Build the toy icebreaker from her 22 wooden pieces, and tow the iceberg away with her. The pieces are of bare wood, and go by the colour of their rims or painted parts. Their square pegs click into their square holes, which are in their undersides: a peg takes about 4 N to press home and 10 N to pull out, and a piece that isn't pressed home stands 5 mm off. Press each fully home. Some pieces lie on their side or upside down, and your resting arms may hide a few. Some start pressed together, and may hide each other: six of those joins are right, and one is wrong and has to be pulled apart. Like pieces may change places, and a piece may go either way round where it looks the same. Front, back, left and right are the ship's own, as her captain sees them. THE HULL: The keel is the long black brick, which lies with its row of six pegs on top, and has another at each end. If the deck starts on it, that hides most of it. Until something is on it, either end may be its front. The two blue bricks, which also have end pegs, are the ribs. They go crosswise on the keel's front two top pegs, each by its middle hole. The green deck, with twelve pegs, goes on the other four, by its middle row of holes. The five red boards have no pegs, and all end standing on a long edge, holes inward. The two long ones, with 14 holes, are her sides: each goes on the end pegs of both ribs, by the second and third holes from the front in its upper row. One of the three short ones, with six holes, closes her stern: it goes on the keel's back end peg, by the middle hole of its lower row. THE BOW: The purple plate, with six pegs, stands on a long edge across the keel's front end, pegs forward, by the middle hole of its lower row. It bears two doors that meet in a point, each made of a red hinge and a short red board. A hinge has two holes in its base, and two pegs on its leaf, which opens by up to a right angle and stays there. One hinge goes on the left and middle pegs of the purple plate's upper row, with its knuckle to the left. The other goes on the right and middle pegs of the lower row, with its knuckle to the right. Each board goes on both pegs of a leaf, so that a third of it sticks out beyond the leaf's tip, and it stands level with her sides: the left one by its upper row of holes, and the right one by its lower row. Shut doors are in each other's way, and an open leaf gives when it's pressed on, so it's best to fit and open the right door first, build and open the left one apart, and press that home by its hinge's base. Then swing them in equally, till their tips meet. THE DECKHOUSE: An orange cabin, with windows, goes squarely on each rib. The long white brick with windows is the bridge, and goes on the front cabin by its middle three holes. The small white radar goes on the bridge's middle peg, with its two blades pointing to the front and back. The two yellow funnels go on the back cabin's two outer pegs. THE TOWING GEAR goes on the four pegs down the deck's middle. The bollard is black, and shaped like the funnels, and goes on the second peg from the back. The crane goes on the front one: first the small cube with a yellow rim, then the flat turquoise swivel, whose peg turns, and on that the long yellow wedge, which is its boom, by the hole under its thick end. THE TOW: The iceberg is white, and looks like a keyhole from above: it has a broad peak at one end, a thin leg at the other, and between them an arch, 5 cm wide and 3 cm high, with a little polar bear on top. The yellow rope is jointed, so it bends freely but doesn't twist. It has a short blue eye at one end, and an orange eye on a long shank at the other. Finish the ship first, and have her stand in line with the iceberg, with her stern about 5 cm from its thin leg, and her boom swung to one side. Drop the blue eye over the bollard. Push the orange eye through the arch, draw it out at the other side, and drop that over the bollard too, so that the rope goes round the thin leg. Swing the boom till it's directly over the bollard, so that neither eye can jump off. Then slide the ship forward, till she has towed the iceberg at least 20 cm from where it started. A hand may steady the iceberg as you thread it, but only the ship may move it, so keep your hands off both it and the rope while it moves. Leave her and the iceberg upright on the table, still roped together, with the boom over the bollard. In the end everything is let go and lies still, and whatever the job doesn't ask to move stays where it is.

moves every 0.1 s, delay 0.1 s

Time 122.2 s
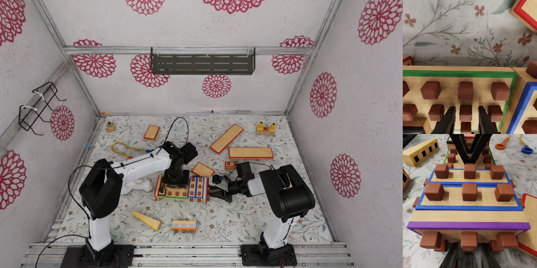C551 R505717344412546507507498600027 L472709347500600499600500495028

R505501498 L501495501
R504501498 L501495501
R504500499 L501495500
R504500499 L501495500
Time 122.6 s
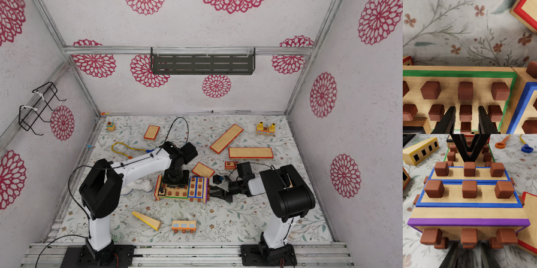C551 R506718344412547507507499600027 L472709347500600499600500495028

R503500499 L501495501
L501495501
L501495500
R500498501 L501496500
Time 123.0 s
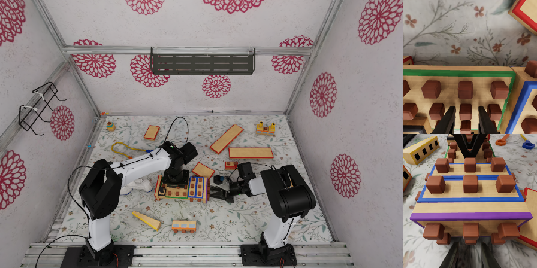C551 R507718344412547506507501600027 L472709347501600499600499495028

R500498502
R500498502
hold
hold
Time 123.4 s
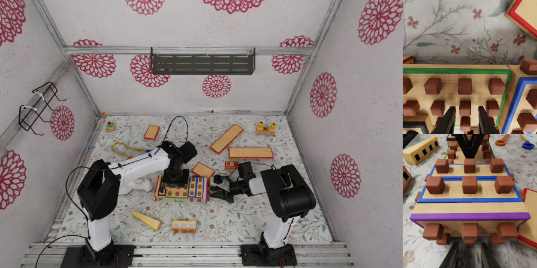C551 R507718344412547506507501600027 L473708347502600500600498495028

hold
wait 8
R508487500 L498488499
R516475501 L497474497
R519456500 L490460490
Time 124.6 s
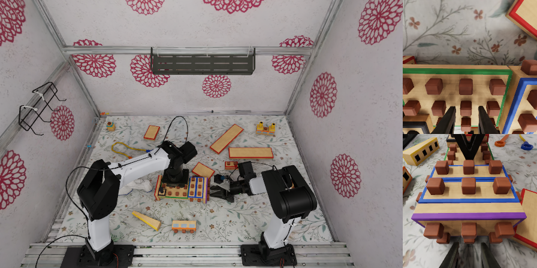C551 R508716345412547507508500600027 L472707347501600500600499495028

R518447494 L484449483
R515444482495497499500 L475449474
R515445473491497498500 L470453469
R510453471486498495500 L477471476
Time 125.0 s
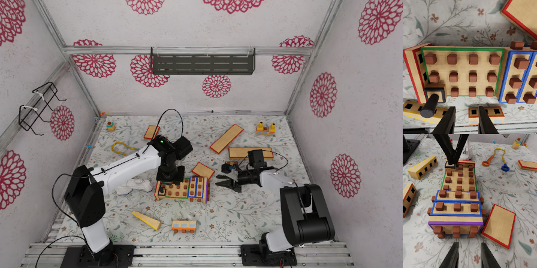C551 R514696348412545512509491599027 L469693343503600503600497495028

R507460473482499491500 L484488483497500503500
R504467477480500489500 L490501490496500504500
R504475482478502484540 L493505494496500504500
R503480484476503480540 L495504495497500503500
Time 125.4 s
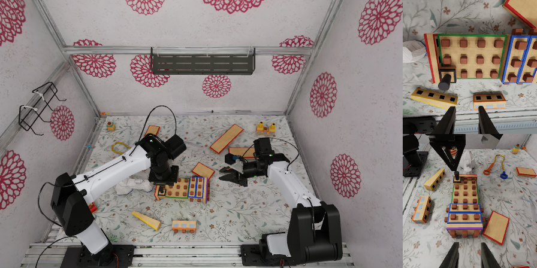C551 R516676345415551509509498600045 L465687339504600503600497495028

R500492493476505477537 L496504496497500503500
R499505503475507475517 L497504497498500502500
R498517509475509473509 L497504498
R497520513477511472500 L498504499
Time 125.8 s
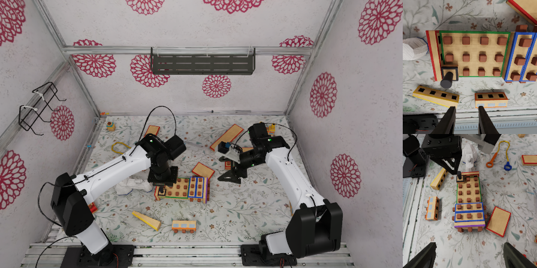C551 R514670347425567502512511599082 L464687338502600502600498495028

R497517515481512471500 L499502499
R497515517484513471500
R496515518486514471500
R496516518488515470500
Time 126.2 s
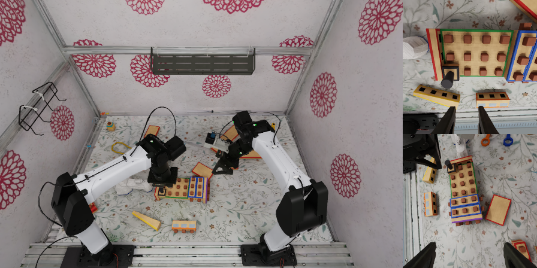C551 R510670353440580499522518596082 L464688338501600501600499495028

R496517517490516470500
R496517517492516470500
R495527519493515472500
R493536521494514474500
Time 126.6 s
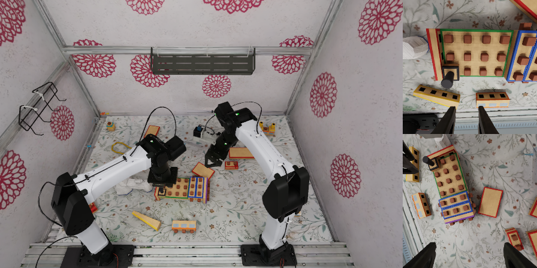C551 R505671360461592500538516591082 L464688338501600501600499495028

R495540519494513477500
R494543518495511479500
R493544519497509481500
R491546519498508482500
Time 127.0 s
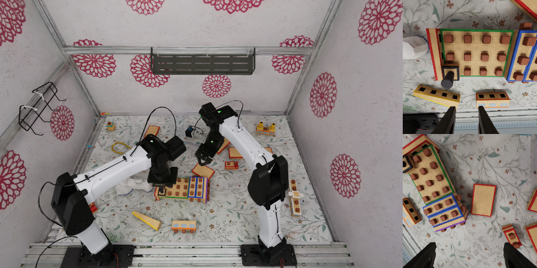C551 R502680366476597499548513587082 L464688338501600501600499495028

R492550517497506485500
R493553516497504488500
R495551515498503490500
R496540512499502493500
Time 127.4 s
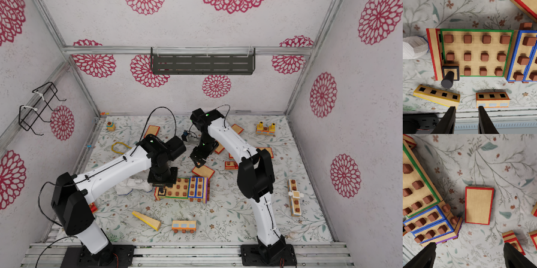C551 R499694370487599495553512584082 L464688338501600501600499495028

R497537509499501493500
R497535506499501494500
R498537504498501493500
R499537502497501493500
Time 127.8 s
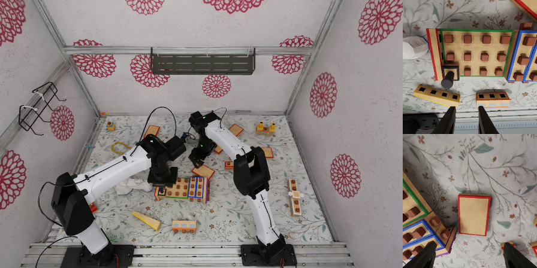C551 R497700373487599495553511584082 L464688338501600501600499496028

R500534500497501493500
R500531499497500493500
R501529499497500493500
R501529499497500493500
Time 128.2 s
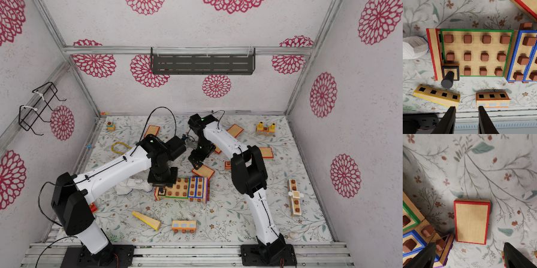C551 R497704374488599494554512583082 L464688338501600501600499496028

R501529499498500493500
R500527499498500494500
R501524498498500494500
R502523497498500494500
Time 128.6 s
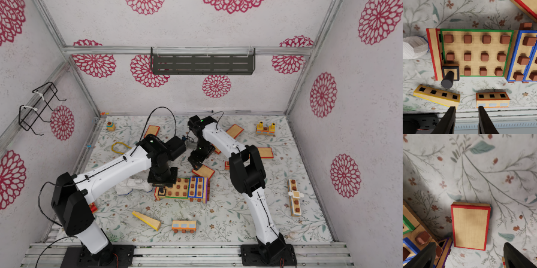C551 R496707375489599493554512583082 L464688338501600501600499496028

R502522496498500494500
R502521496498500493500
R502520496497500493500
R502519496497500493500
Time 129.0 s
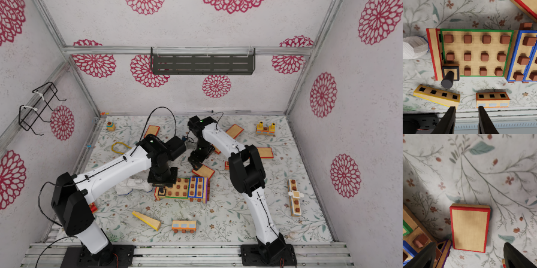C551 R496708375490599493554511584082 L464688338501600501600499496028

R502516496498500495500
R503507498499501497500
R502500500
R502499500
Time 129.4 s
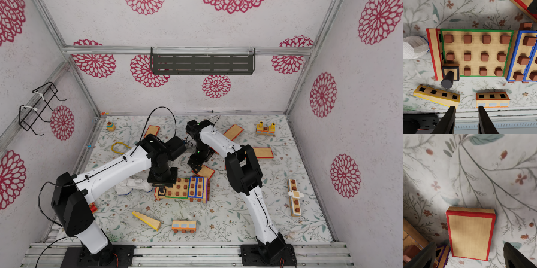C551 R496712374494599491554511583082 L464688338501600501600499496028

hold
hold
hold
hold
hold
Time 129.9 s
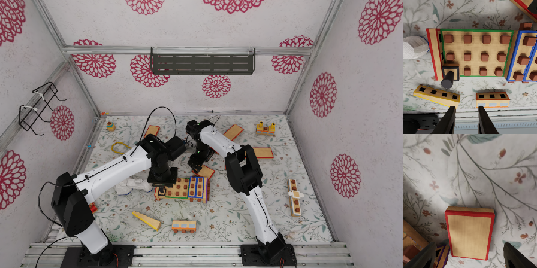C551 R497713374495599491555511583082 L464688338501600501600499496028

R500498500
R500497501
R500497501
R499503500
R498508499
R498511499
R497509501
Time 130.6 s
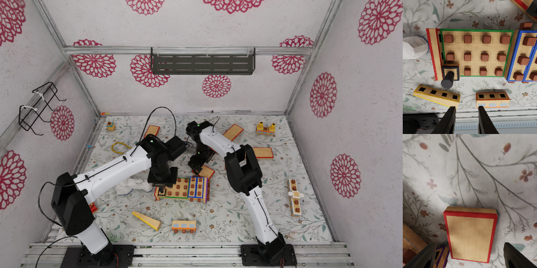C551 R497715373495599489555511583082 L464688338501600501600499496028

R496508502
R495508502
R496508501
R495508501
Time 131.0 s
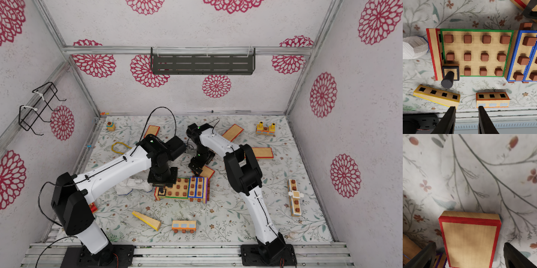C551 R497718373495599490555511583082 L464688338501600501600499496028

R495506501
R495503501
R496502501
R496502500
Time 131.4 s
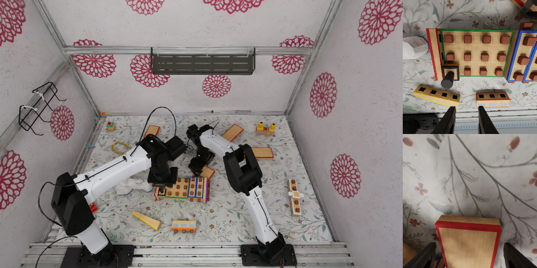C551 R497719373494599491555511583082 L464688338501600501600499496028

R497502499
R497502499
R497501499
R497500499
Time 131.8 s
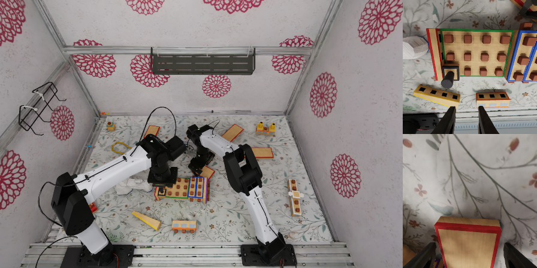C551 R497719373494599491555511583082 L464688338501600501600499496028

R497500499
hold
hold
R500500501500500500460
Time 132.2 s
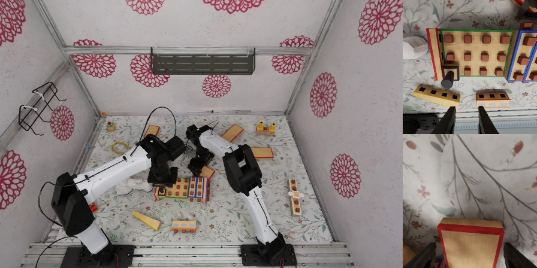C551 R496719373494599491555511583082 L464688338501600501600499496028

R500500501500500500460
R500500501500500500460
R500500501500500500460
R500500501500500500460
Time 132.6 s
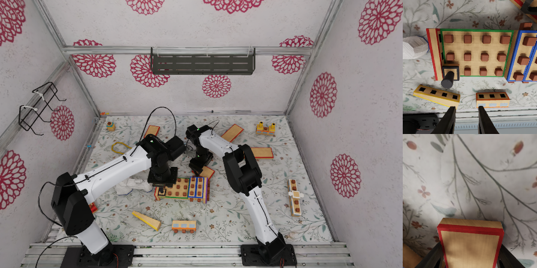C551 R496719373494599491555511583063 L464688338501600501600499496028

R500500501500500500460
hold
hold
hold
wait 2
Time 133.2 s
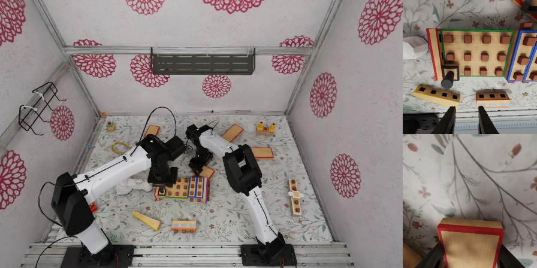C551 R496719373494599492555510583063 L464688338501600501600499496028

hold
R501502499
hold
R501502499
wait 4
R500484500
R500468501501501500490
R500452509505507503490
R502443515508514505490
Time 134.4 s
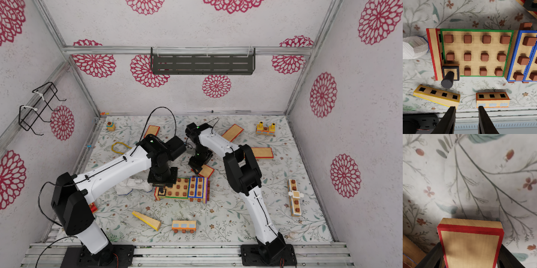C551 R495715374494599492555510583063 L464688338501600501600499495028

R504441517510519507490
R503434520513522509490
R504430522515524511490
R504430523515525512490
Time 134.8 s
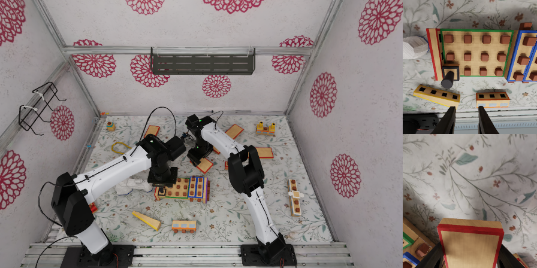C551 R495702379487599502568507573063 L464688338501600501600499496028

R504431522515525513490
R504432522516525514490
R506435520515525514490
R507437520514526514490
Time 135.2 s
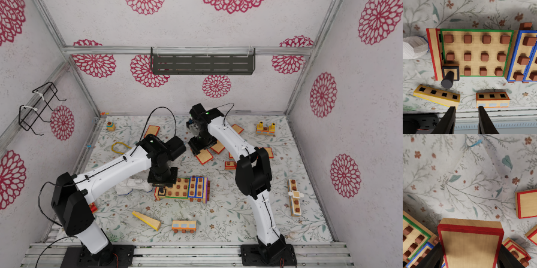C551 R496690383481597513581508558063 L464688338501600501600499496028

R509441519513527514490
R511444518511528514490
R513448516510528514490
R514450515509528514490
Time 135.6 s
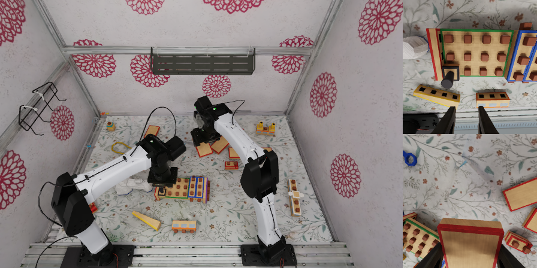C551 R499679386476594523593515535063 L464688338501600501600499495028

R516457513508529513490
R516463512506529512490
R517469510504529511490
R519474509502529510490
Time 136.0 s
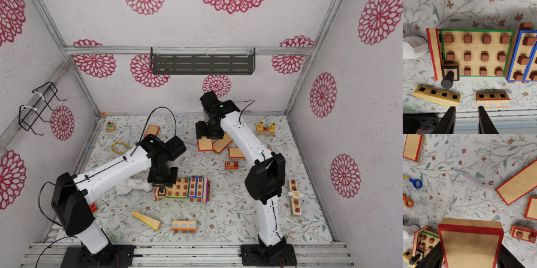C551 R502673388474592529596524510063 L464688338501600501600499495028

R521477508502530510490
R522477507502530510490
R522475506503530510490
R521473507504530510490
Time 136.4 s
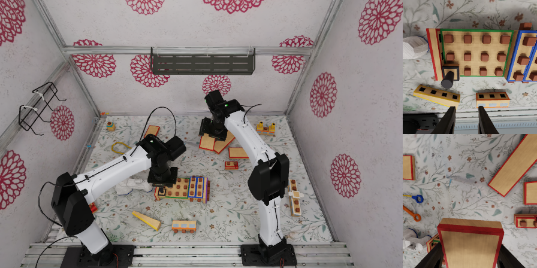C551 R507672388476592530594530483063 L464688338501600501600499495028

R521474508504530510490
R521475508504530510490
R522476507504530509490
R522476507504530509490
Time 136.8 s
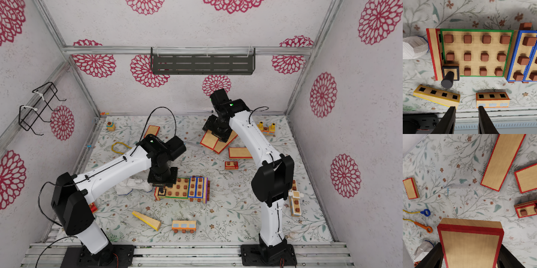C551 R511671389477592532583536457063 L464688338501600501600499495028

R522482505502530508490
R522487504501529507490
R523495502499529506490
R524500500498529505490
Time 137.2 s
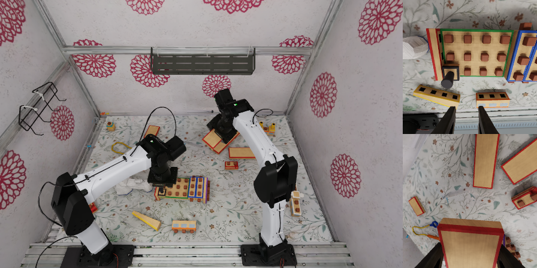C551 R516672389480593531567536435063 L464688338501600501600499495028

R524504498496529504490
R524506497496528503490
R524512495495527501490
R524520491492526499490
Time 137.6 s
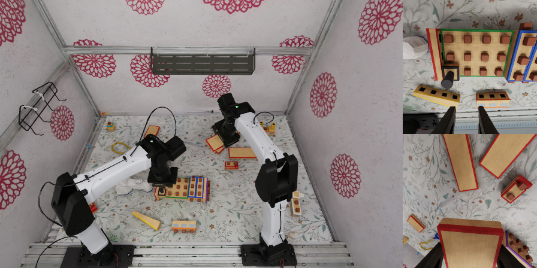C551 R520679387484595525550530419063 L464688338501600501600499495028

R525523489491525497490
R525524488491525496490
R526528485489525495490
R526532483488525494490
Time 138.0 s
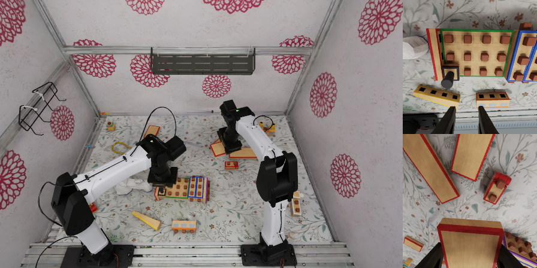C551 R525688382489598515531518407063 L464688338501600501600499495028

R524532482488523493490
R523531483489520493490
R520526486491517493490
R518519490494514494490
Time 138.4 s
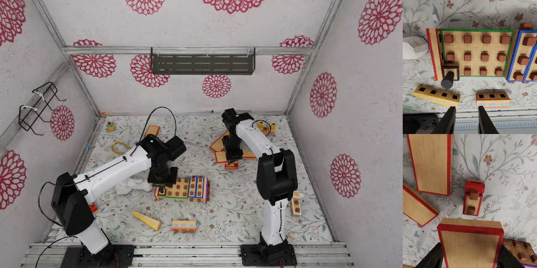C551 R530699376494600502510502401063 L464688338501600501600499495028

R515515494497510494490
R512514497499507495490
R511514500501504495490
R510513502501503496490
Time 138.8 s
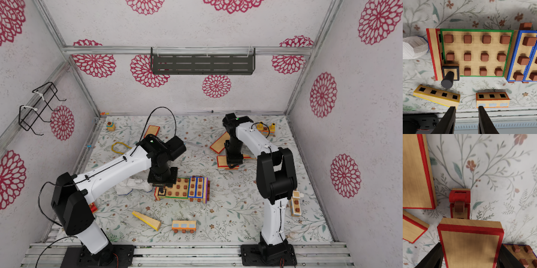C551 R531703374495600498504498400063 L464688338501600501600499495028

R510512502501503496490
R510511503502503496490
R510511502501503496490
R509509502501503496490
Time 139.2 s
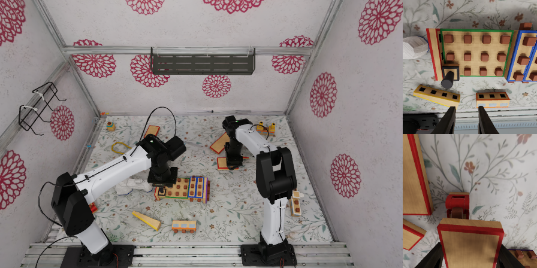C551 R531706373495600497503498400063 L464688338501600501600499495028

R509506502502502496490
R509504501502502496490
R510502501501502496490
R509501501501502496490
